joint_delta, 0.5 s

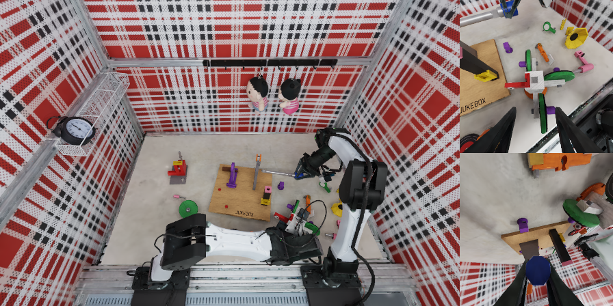R joints -4 119 102 -83 -32 97, 367 -243 132, -13 53 -84, -95 17 26, 26. L joints -86 114 84 -27 -35 -40, 131 -171 128, 60 -40 -69, -57 -82 -2, 62. Camera -126 56 880, 64 0 -77, -1 -100 0

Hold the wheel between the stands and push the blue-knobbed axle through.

R500504500501501501474 L509535533475495455501
